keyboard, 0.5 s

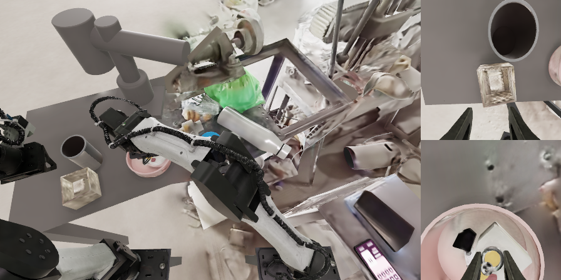R -207 564 314, -11 92 38, 98 3 21, 26. L -438 446 192, -8 97 24, 95 0 32, 41. Camera 623, -1 85 53, 100 1 0

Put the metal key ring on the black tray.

R> d1 r1 w1 x4 L> x1
